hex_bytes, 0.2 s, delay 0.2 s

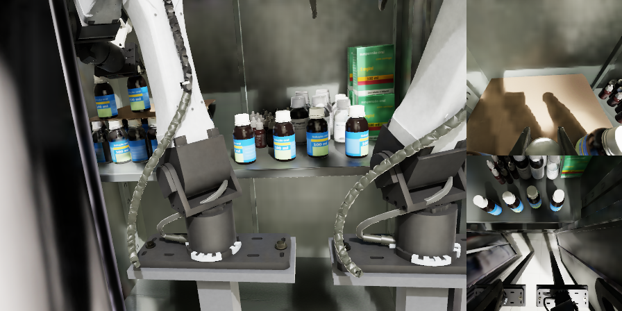R 174 -41 580, 8 89 45, 99 -1 -16, 93. L -234 34 885, 26 36 89, 96 -3 -27, 28. Camera 248, -3 29 96, 100 10 0

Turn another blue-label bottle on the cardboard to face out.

8008008008008008000007EE7FF807800800800D2C
